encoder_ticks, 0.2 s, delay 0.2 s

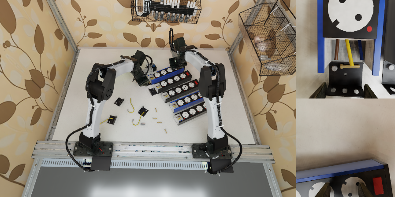R joints 17 136 116 -45 0 0, 537 -139 59, 39 12 -91, 29 -96 0, 40. L joints -26 130 98 -40 13 35, 434 56 22, 17 -32 -93, -89 -46 0, 54. Camera -184 17 884, 50 1 -87, 2 -100 0
2243,3598,3370,1532,2052,2049,40,1753,3521,3158,1592,2190,2444,54

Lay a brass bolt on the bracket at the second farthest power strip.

2243,3611,3383,1511,2047,2047,40,1749,3524,3165,1585,2190,2449,66
